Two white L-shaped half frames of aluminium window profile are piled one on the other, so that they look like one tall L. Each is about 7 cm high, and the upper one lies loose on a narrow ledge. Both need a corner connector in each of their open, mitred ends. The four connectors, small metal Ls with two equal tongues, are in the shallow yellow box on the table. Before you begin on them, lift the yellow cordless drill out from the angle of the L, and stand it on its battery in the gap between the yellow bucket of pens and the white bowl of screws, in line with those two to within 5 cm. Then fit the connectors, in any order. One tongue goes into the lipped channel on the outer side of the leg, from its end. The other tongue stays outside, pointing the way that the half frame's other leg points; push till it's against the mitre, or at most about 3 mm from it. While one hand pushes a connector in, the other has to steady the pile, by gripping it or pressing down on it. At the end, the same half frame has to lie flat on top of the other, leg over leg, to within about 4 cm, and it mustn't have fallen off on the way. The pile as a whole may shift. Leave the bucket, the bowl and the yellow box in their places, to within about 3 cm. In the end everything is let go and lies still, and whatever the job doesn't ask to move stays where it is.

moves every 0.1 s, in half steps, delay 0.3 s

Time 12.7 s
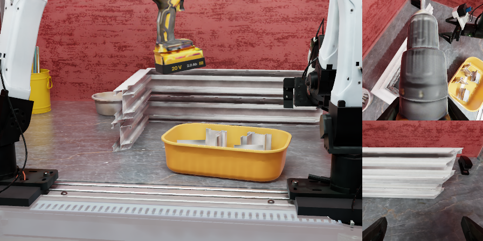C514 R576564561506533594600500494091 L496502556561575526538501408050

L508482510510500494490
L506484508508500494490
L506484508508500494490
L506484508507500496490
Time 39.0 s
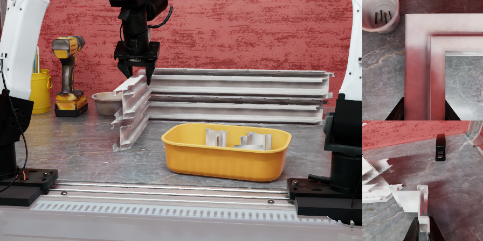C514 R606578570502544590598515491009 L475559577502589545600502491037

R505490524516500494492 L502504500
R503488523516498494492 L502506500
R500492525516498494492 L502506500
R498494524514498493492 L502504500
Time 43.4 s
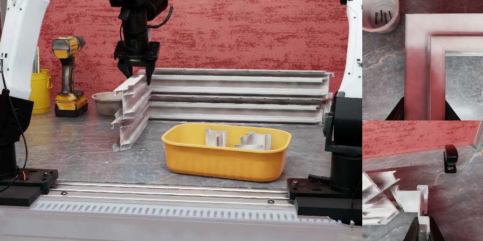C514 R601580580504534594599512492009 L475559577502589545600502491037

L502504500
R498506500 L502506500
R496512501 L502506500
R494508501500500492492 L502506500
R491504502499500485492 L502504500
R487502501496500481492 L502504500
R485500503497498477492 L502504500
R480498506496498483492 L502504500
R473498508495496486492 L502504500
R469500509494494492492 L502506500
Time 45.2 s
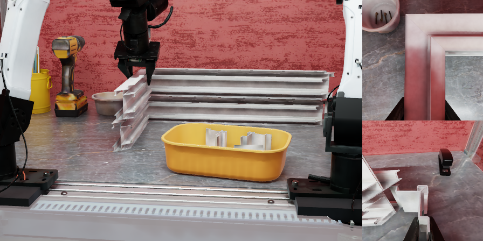C514 R602580580513532594599502486009 L475559577502589545600502491037

R465500510496486499492 L502504500
R465502510496486499492 L502504500
R465502510496486499492 L502504500
R465502510496486499492 L502504500
R465500510496486499492 L502504500
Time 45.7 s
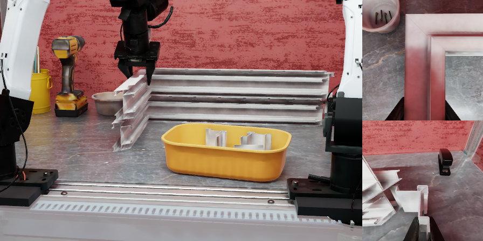C514 R602580580513533594599501485009 L475559577502589545600502491037

R465502510496486499492 L502504500
R469502509496486499492 L502504500
R475502508496486499492 L502506500
R482502508496486499492 L502504500
R490502508496484499492 L502504500
R496502507496484499492 L502506500
R502502507496484499492 L502504500
R509502506496488499492 L502506500
R516502504498490500492 L502504500
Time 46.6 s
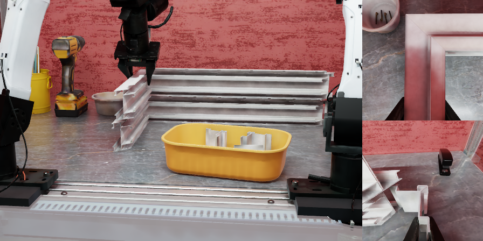C514 R602580580513533594599501486009 L475559577502589545600502492037

R520502503498494501492 L502504500
R524502502 L502504500
R524502502 L502504500
R527502500500500502492 L502504500
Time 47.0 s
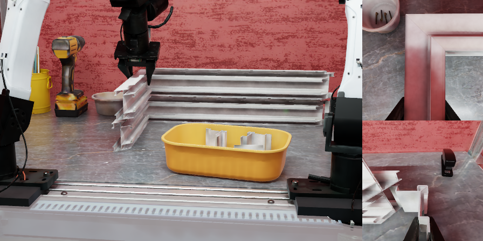C514 R602580580508534594600501491009 L475559577502589545600502492037

R531502499499500504492 L502504500
R531502499 L502504500
R535502498501504513492 L502504500
R538502497501504521492 L502504500
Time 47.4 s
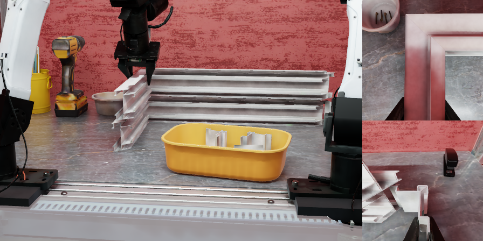C514 R602580581504534594600503495009 L475559577502589545600502492037

R536502496502506519492 L502504500
R532504497501506515492 L502504500
R525506500500506508492 L502504500
R523506499501506506492 L502504500
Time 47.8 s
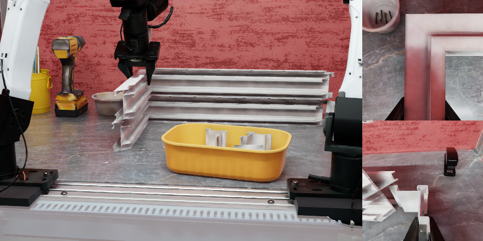C514 R604579580500534594600508497009 L475559577502589545600502492037

R527506500499508504492 L502504500
R527504500500508502492 L502504500
R525502500500508502492 L502504500
R518502500500506500492 L502504500
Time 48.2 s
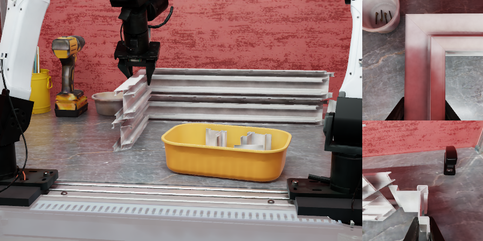C514 R604580580499534594599512497009 L475559577502589545600502492037

R510502500 L502504500
R504502499 L502504500
L502504500
L502504500
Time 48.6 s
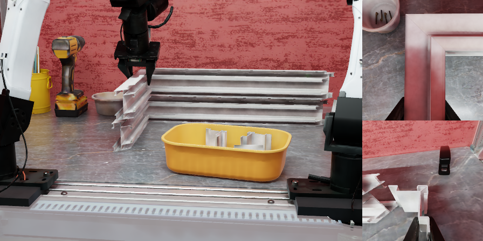C514 R607580580500534594599513495009 L475559577502589545600502492037

L502504500
L502504500
L502504500
L502504500
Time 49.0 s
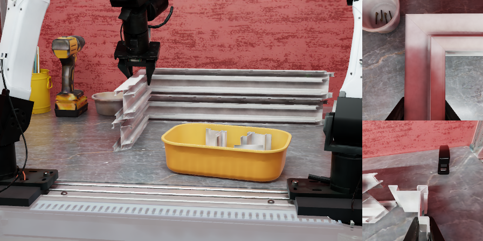C514 R607580580501534594599513494009 L475559577502589545600502492037

R492500500500502500492 L502504500
R485500501 L502504500
R479500501 L502504500
R475500500 L502504500
R469498501501500502492 L502504500
R475496500 L502504500
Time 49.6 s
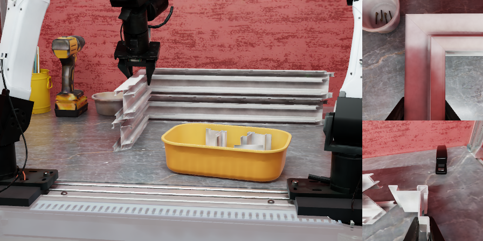C514 R608580580503535594599513492009 L475559577502589545600502492037

R477496501 L502504500
R475498500 L502504500
R479498501 L502504500
R482498500 L502504500
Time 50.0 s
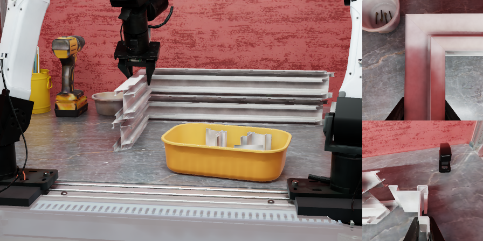C514 R605581580503535594599513491009 L475559577502589545600502492037

R488498499 L502506500
R488498497 L502504500
R488498499 L502504500
R488498499 L502504500
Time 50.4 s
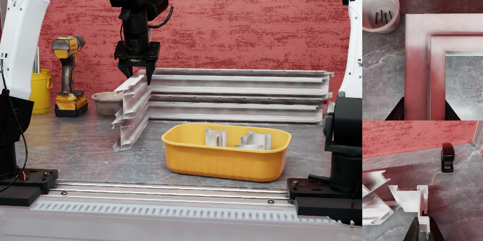C514 R604581581504535594599514491009 L475559577502589545600502492037

R490498500 L502504500
R494498501 L502504500
L502504500
L502504500
L502504500
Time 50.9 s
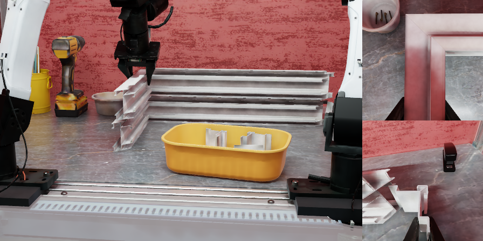C514 R603581580503535594599514492009 L475559577502589545600502492037

L502504500
L502504500
R496506501 L502506500
R489508502500500498492 L502504500
R487506501500500492492 L502504500
R488502499498500483492 L502504500
R489500502497500479492 L502504500
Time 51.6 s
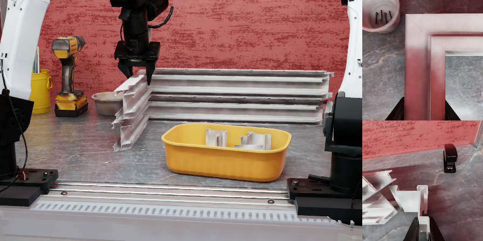C514 R602581581503534594599513492009 L475559577502589545600502492037

R487498503495498476492 L502504500
R481496504496498483492 L502504500
R487494503497500487492 L502504500
R491492502498502493492 L502504500
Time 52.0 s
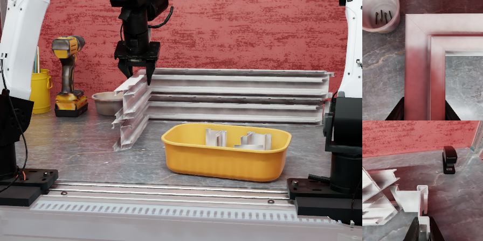C514 R601581581506533594599508491009 L475559577502589545600502492037

R489492503497500495492 L502504500
R491492502 L502504500
R496492501 L502504500
R496492499 L502504500
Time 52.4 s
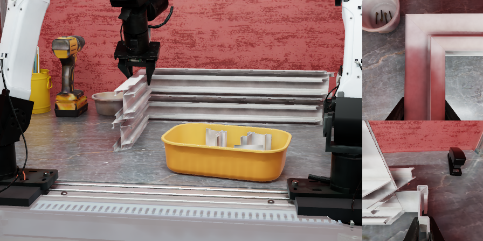C514 R598581582507533594600503492009 L475559577502589545600502492037

R496492501 L502504500
R496492499 L502504500
R498492500 L502504500
R498492500 L502506500
R500494500 L502504500
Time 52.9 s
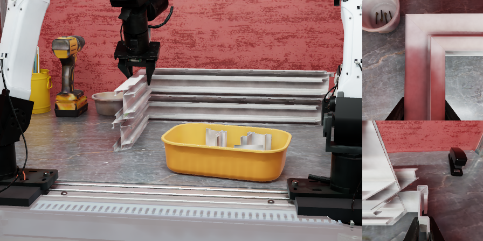C514 R597581582507533594600502492009 L475559577502589545600502492037

R501494502 L502504500
R502494500 L502504500
R502494500 L502504500
R502494500 L502504500
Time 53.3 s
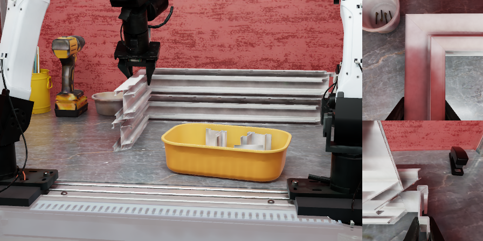C514 R597581582507535593600501492009 L475559577502589545600502492037

R501496502 L502504500
R504496501 L502504500
R501496502 L502504500
R501496502 L502504500
R500496502 L502504500
R501496502 L502504500
R498496501502498500492 L502504500
R491496502500494500492 L502504500
R483496502500490500492 L502504500
R475496502500488502492 L502504500
R468496503501488502492 L502504500
R465496502501488502492 L502504500
R462496503501488502492 L502504500
R458498502501488504492 L502504500
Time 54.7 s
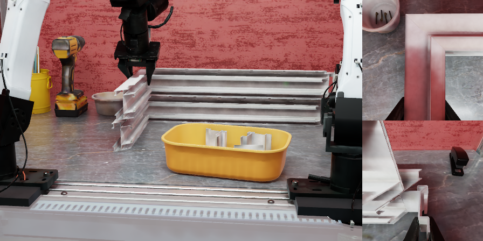C514 R597581582507536593600500493009 L475559577502589545600502492037

R465504500499494504492 L502504500
R471504499 L502504500
R478504499500502502492 L502504500
R484504498500504502492 L502504500
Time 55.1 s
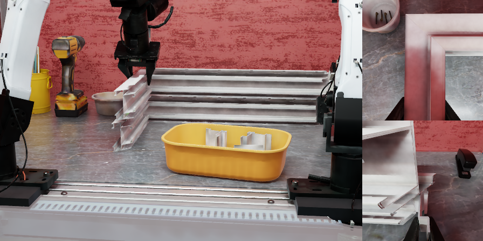C514 R593580582503535594600501496009 L475559577502589545600502492037

R488504499 L502504500
R488504499 L502504500
R488504499 L502504500
R488504499 L502504500
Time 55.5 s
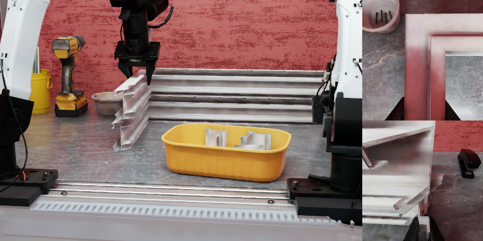C514 R591580582504536593600500495009 L475559577502589545600502492037

R490504498 L502504500
R490504498 L502504500
R490504498 L502504500
R490504500 L502504500
